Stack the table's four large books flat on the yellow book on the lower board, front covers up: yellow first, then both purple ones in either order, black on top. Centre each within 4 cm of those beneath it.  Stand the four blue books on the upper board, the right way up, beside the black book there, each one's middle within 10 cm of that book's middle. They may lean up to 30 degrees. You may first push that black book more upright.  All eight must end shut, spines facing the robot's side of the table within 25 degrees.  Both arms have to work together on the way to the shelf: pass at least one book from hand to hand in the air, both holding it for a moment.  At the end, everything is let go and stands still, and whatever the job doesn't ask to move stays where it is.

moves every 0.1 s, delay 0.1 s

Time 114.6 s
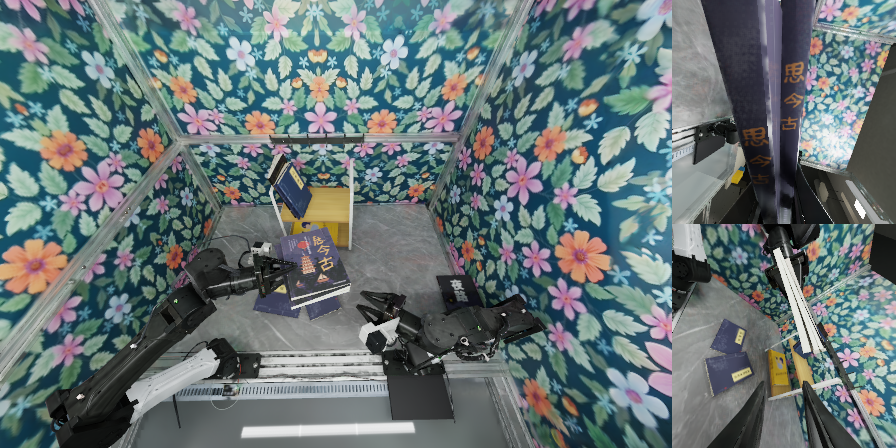C551 R517639304417515554520417553039 L476630320594514532507403522021

R502556514476516499493 L491518533504473503490
R503558515476516498500 L492518534505473502490
R501559512476514498494 L494516535507472500490
R500562510476513497500 L496513537508472498490
R500551505482509495500 L498499530509478495490
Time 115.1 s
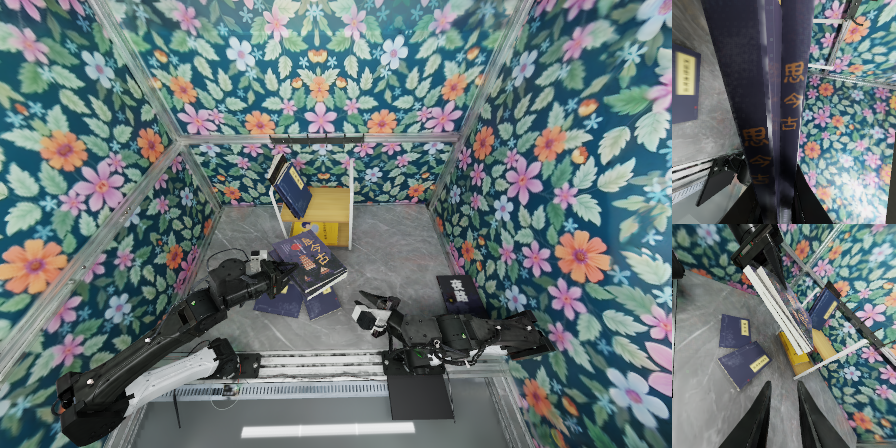C551 R517654311430526566542439568028 L474649331575531559516406529021

R501548505482508495495 L499497530509478493490
R502548506481509496495 L501496530510478492490
R504547506483509495500 L502495527510480491490
R503549505482508494495 L503502527509480492490
R503549504482508495495 L503504528510479492490
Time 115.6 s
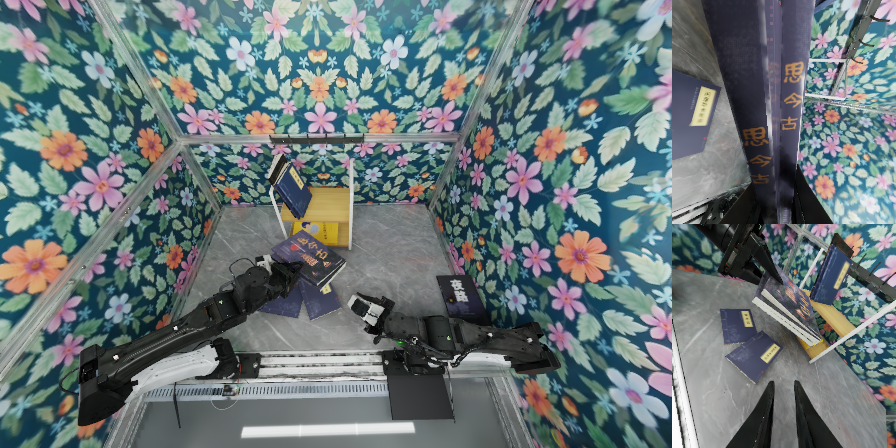C551 R517664315437536569553455572021 L474661340557534575517406530021

R504548506482509495500 L504502526510480491490
R504550505481509495495 L505505526510479491490
R505550504481509496495 L504505527510478491490
R505548503481508496500 L504503526510478490490
R506549503481509496500 L503507526510478491490
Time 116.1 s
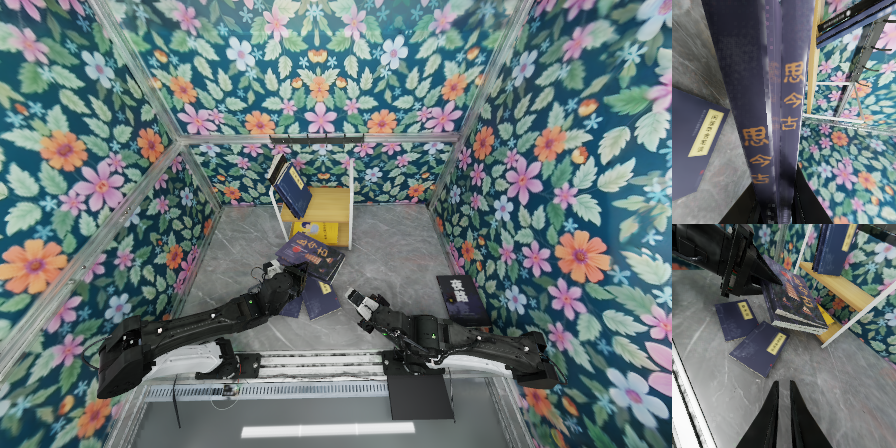C551 R516674319443546568563471572013 L477675348538533586517406529021

R506548503480509497500 L502509525510477491490
R507548502480509496500 L502509523509478491490
R508547501480509496494 L501510522509478492490
R507545500481508496494 L502504522509479491490
R508543499482507496500 L503498521509481490490
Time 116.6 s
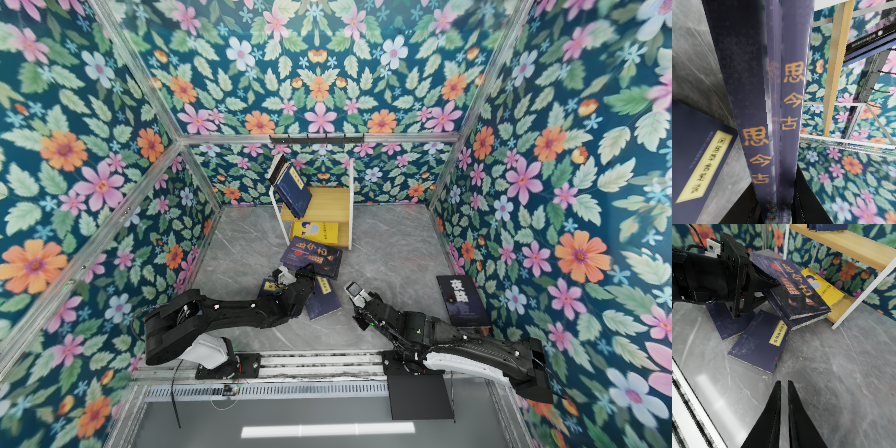C551 R515684322449556566573487568007 L479689355518531593515405529021

R509540498484506496500 L503493519509483490490
R510534495487504495500 L501488514509486491490
R510533495487504495496 L499486509507490492490
R511534495487504494500 L498485505506492493490
R512536496487505493500 L498485504505494494490
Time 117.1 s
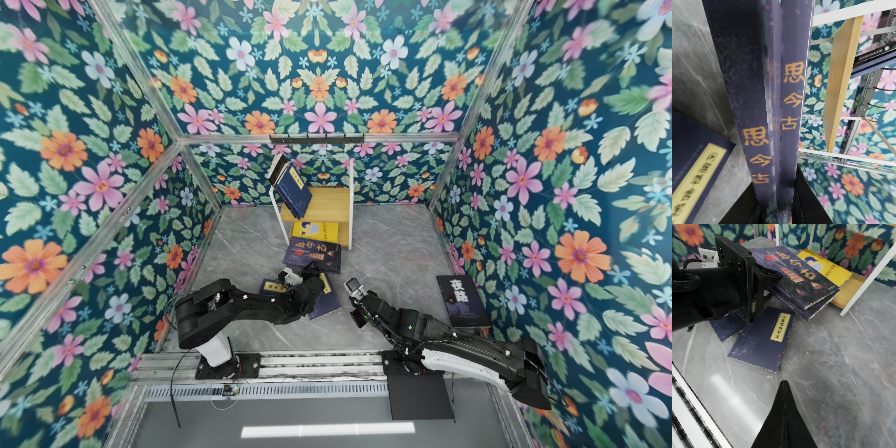C551 R514690324451561562577497564000 L481693360507527596509404526021

R512536495487504493500 L499486504505495495490
R512534494487504493500 L499487503505495495490
R513533494488504493500 L500489503504496496490
R513533494488504493500 L500494502502497498490
R514531493489503493500
